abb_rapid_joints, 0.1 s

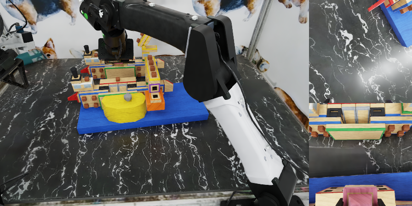R joints 44 134 137 -63 21 39, 437 52 164, 57 8 -82, 5 -100 -6, 31. L joints 8 88 86 -79 11 35, 297 310 191, 18 -18 -97, -47 -88 8, 50. Camera -158 -35 505, 74 -4 -67, -6 -100 0
T_ROB_R: MoveAbsJ [44.3,134.3,136.9,-63.2,21.2,39.4], vmax, fine, tool0;
T_ROB_R: g_MoveTo 30.7;
T_ROB_L: MoveAbsJ [8.3,88.1,86.4,-79.1,11.4,34.7], vmax, fine, tool0;
T_ROB_L: g_MoveTo 50.5;

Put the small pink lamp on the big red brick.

T_ROB_R: MoveAbsJ [45.7,135.7,136.3,-65.1,22.1,39.6], vmax, fine, tool0;
T_ROB_R: g_MoveTo 0.0;
T_ROB_L: MoveAbsJ [8.2,87.9,86.4,-78.9,11.5,34.7], vmax, fine, tool0;
T_ROB_L: g_MoveTo 51.5;
